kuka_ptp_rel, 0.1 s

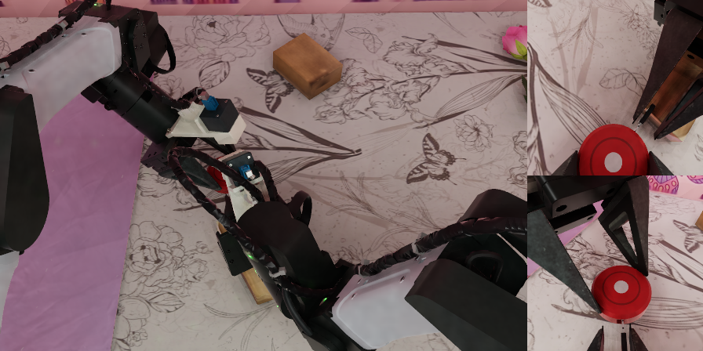R joints 53 123 54 45 22 10, 365 68 48, 81 44 -39, 47 -88 0, 18. L joints -12 143 118 -75 46 105, 409 90 54, -28 -68 -68, -92 39 -1, 50. Camera -3 -1 703, 53 5 -85, 2 -100 -4

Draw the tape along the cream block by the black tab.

R: PTP_REL {A1 -0.02, A2 -0.03, A3 0.00, A4 0.00, A5 -0.18, A6 -0.02}
R: GRIP(0.0)
L: PTP_REL {A1 -0.01, A2 0.02, A3 0.04, A4 0.01, A5 0.06, A6 0.00}
L: GRIP(9.2)
